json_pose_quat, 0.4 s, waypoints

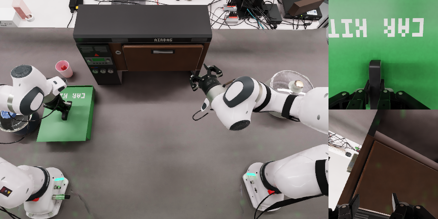R 451 -192 307, 90 24 -38, -37 87 -32, 60. L 343 475 95, -3 -1 -100, 0 -100 1, 19. Camera -57 0 1049, 39 -4 -92, -3 -100 3
{"right": {"position": [0.451, -0.192, 0.307], "rotation": [0.558, -0.251, 0.790, -0.026], "gripper": 0.060}, "left": {"position": [0.343, 0.475, 0.095], "rotation": [0.007, 1.000, -0.001, -0.015], "gripper": 0.019}}

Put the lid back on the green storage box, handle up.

{"right": {"rotation": [0.556, -0.253, 0.792, -0.026]}, "left": {"position": [0.359, 0.476, 0.095], "rotation": [0.008, 1.000, 0.007, -0.007], "gripper": 0.001}}
